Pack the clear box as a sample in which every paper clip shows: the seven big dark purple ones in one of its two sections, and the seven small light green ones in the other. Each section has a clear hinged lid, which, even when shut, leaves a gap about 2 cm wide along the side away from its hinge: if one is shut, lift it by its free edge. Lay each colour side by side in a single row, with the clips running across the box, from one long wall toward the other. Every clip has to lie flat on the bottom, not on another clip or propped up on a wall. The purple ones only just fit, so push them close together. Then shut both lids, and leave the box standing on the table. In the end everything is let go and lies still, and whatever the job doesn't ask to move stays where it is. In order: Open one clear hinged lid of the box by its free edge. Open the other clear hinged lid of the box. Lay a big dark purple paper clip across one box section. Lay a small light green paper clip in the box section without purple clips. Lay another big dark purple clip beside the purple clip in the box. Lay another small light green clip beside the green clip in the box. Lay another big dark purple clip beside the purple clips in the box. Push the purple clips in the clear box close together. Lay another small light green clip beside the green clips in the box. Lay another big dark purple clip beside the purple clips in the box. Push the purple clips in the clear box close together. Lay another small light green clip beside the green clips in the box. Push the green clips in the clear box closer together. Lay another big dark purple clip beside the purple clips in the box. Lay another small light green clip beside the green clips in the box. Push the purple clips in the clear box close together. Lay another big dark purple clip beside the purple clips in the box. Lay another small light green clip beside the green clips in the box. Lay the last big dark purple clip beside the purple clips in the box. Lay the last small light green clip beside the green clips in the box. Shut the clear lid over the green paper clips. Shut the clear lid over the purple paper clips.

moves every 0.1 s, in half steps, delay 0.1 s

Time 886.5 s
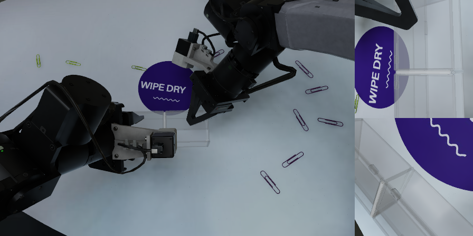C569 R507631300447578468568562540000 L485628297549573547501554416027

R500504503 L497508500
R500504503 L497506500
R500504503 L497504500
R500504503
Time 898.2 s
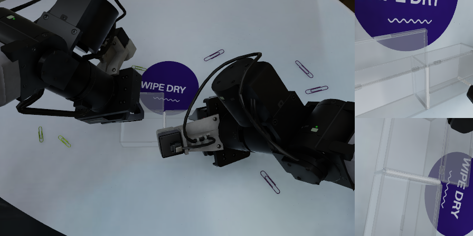C569 R508628297445576534484450585026 L487624298546589502589454496000

R484468501507496510500 L493520487493494507500
R487470504505496509500 L493518487494496508500
R490474504504498507500 L493516487494496508500
R493482501 L492516486494498508500
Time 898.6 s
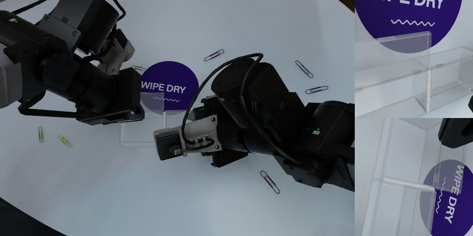C569 R507626297443574535484448584026 L487625299546589503589454499000

R493488501 L492516486494498508500
R493490501 L493512490496498507500
R493492501 L493508493497498506500
R496496498 L494504494
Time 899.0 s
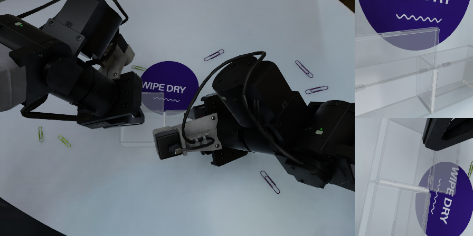C569 R506625297442573536484447583026 L487626297544590501590456501000

L494502494
L497502494
L497500494
L499500496
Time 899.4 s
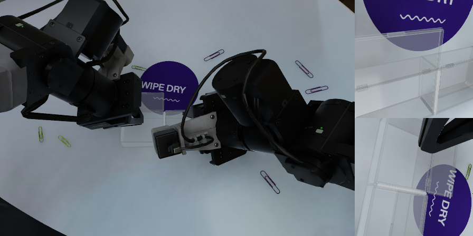C569 R506624297441573536484447583026 L486627297543590502590457501000

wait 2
R499506496 L496512496
R496512493 L490524493500502500500
R496520496 L492534497
R499528499 L498534507
R503532503 L507530519509502495500
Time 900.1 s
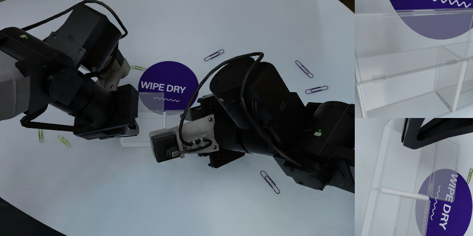C569 R505624296440572535483446582026 L484631293541591497591459504000

R506540500 L511530523510504493500
R510544496496502496500 L509528524510502493500
R514544495494502494500 L511524526510502493500
R514542495495502491500 L511516523510502493500
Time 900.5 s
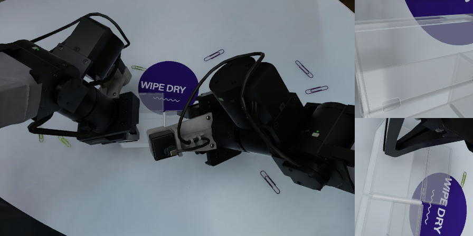C569 R504623297439570536484444582026 L483637293540591496592460504000

R511538495495502491500 L511512523510504493500
R513538496496502493500 L509512521510502493500
R511538495494502494500 L509510521510502493500
R511534495494502494500 L509510519510502493500
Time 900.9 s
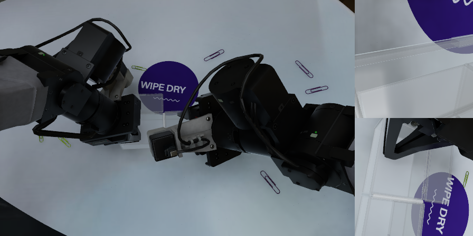C569 R504625297439571536484445582026 L484640294541591497591459503000

R509522497496502496500 L508510520509502495500
R504506502 L507512519509502495500
L505516517507502496500
L505516514507502496500
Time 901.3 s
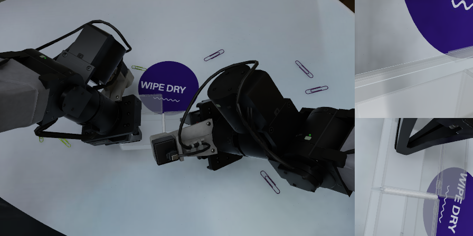C569 R505628296441573535483447583026 L484640294542591498591458503000

L504516513506502497500
L501516513
L501514513
L500514511
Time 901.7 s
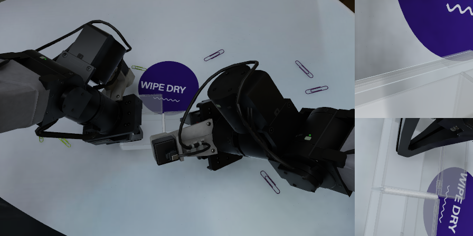C569 R505628296441573535483447583026 L485641295542591499591458502000

L500514511
L500514508
L498514507
L498514507
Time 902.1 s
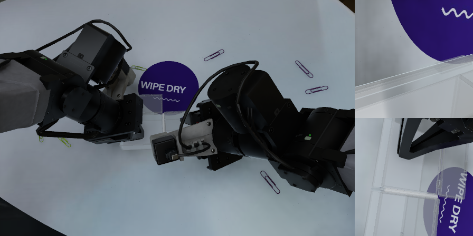C569 R505628296441573535483447583026 L485641295543590500590457502000

L497514506
L497514506
L497514506
L497514506
L497514506
L497514506
L497514506
R501508499 L499516501
R500516500 L500518500
R499522501 L499518501
R497522506 L497518500
R494520511 L496518498
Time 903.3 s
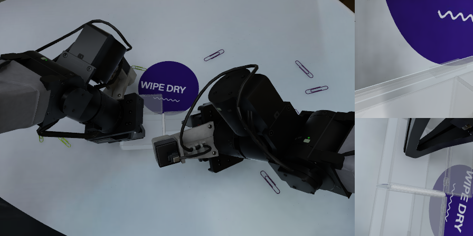C569 R506631295442574534483448583026 L486641296544590500590456501000

R494516517 L496518498
R494510522 L496518498
R497508525 L496518498
R495502524 L494518497
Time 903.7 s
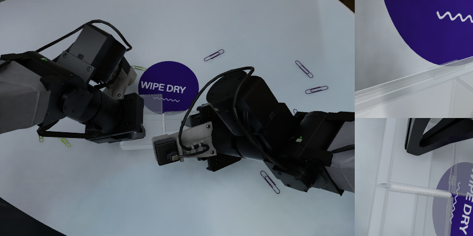C569 R506633297442574535484448584026 L486641296544590501590456501000

R491496522 L494518497
R491488520 L494518497
R491480520 L494518497
R491470520 L494518497
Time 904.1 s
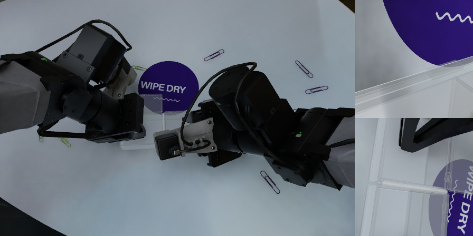C569 R506634299442573535485448584026 L486641296545589501589455501000

R491462520 L494518497
R492460518 L494518497
R492458521 L493518496
R492456524 L493518496
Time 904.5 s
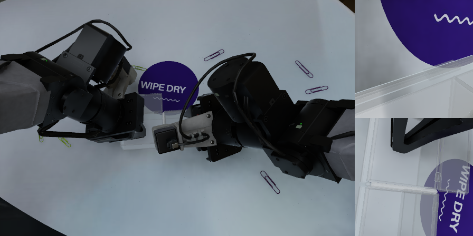C569 R506632300442574534484449584026 L486641296545589501589455501000

R492456527504496502500 L492516494
R492458524506496503500 L493516493
R494464522504496502500 L493516493
R495470521 L493516493
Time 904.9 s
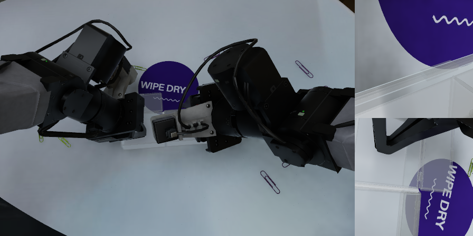C569 R505629303442574535485448584026 L486641296545589502589455501000

R494468522 L493516493
R492472521 L493516493
R493478513 L493516493
R494484508 L493516493
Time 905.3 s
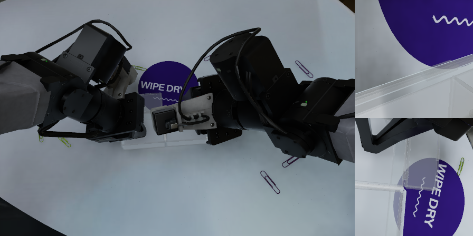C569 R505626305442573536485447584026 L486641296545589502589455501000

R494486506 L493516493
R494486506 L493516493
R493486507 L493516493
R494488506 L493516493
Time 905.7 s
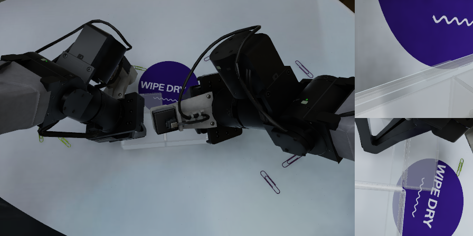C569 R505626306442573536485447583026 L486641296545589502589455501000

R497494503 L493516493
L493516493
R501504499 L493516493
L493516493
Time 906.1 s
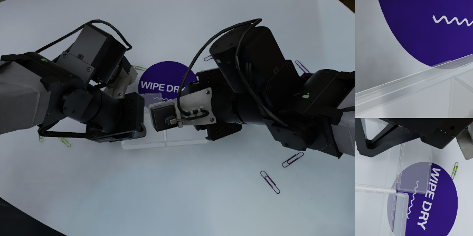C569 R504624306441573535483447583026 L486641296545589502589455501000

L493516493
L493516493
L493516493
R500500508 L493516493
R500500517 L493516493
R499502525 L493516493
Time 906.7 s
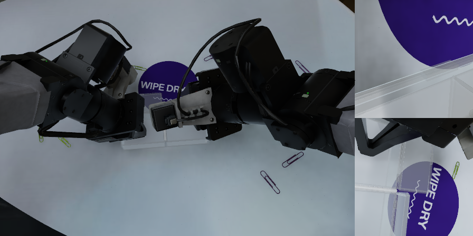C569 R505624307441573535483447583026 L486641296545589502589455501000

R499504528 L493516493
R498504518 L493516493
R497508514 L493516493
R495508513 L493516493
